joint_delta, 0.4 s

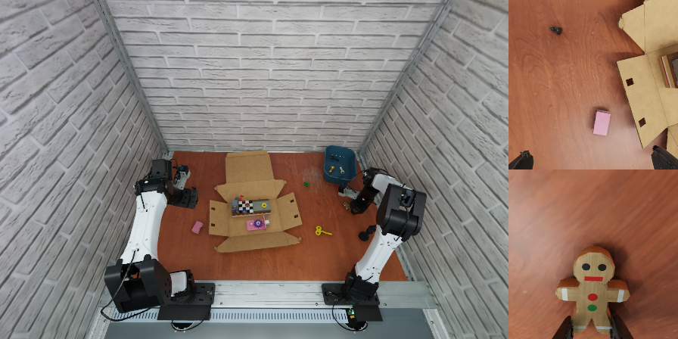R joints -20 117 80 -54 0 -64, 349 -431 17, -2 0 -100, 69 -72 -1, 31. L joints 10 74 70 -62 8 18, 294 327 203, 41 -7 -91, -17 -99 0, 85. Camera -124 64 901, 63 -1 -78, 0 -100 1

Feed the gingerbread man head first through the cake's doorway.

R500502500503500499514 L500500500500500500499
